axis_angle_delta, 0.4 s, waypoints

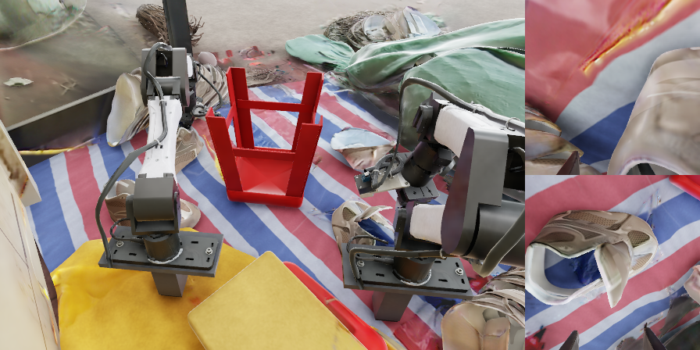R 155 -225 199, 29 13 -95, 91 28 32, 46. L 582 344 66, 29 15 -95, -94 22 -25, 36. Camera -415 0 734, 75 7 -66, 10 -100 0

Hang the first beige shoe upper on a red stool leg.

right position: 0.0 0.0 0.0; rotation: -0.91 0.30 -0.28 0.1; gripper: 4.5
left position: -0.1 0.0 -0.1; rotation: -0.73 -0.08 0.68 0.6; gripper: 0.0
